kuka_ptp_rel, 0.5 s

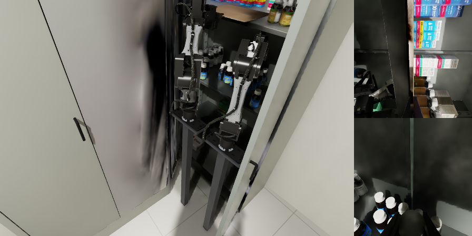R joints 24 100 68 20 -1 -1, 492 99 231, 88 42 -20, 43 -90 1, 29. L joints 41 52 69 -19 41 -89, 279 224 425, 100 0 -2, 2 1 100, 1. Camera -564 -450 696, 48 58 -66, 77 -64 0

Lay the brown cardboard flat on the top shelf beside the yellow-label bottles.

R: PTP_REL {A1 0.07, A2 1.24, A3 1.66, A4 -1.67, A5 0.05, A6 0.03}
R: GRIP(0.0)
L: PTP_REL {A1 -0.10, A2 -0.36, A3 -0.23, A4 0.41, A5 -0.16, A6 0.05}
L: GRIP(0.0)
